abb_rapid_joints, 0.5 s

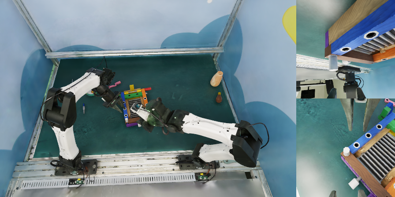R joints 56 68 41 -17 -3 -3, 185 -19 153, 36 63 -69, 87 -50 0, 24. L joints -23 111 85 -72 40 -69, 265 78 120, -34 -55 -76, 78 -62 9, 22. Camera -196 -40 946, 54 -3 -84, -5 -100 0
T_ROB_R: MoveAbsJ [56.3,67.5,41.3,-17.4,-2.9,-3.0], vmax, fine, tool0;
T_ROB_R: g_MoveTo 23.7;
T_ROB_L: MoveAbsJ [-22.5,110.9,84.7,-71.8,39.9,-69.0], vmax, fine, tool0;
T_ROB_L: g_MoveTo 21.9;

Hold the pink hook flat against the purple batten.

T_ROB_R: g_MoveTo 23.1;
T_ROB_L: MoveAbsJ [-18.1,117.9,110.5,-81.1,35.1,-27.5], vmax, fine, tool0;
T_ROB_L: g_MoveTo 20.4;
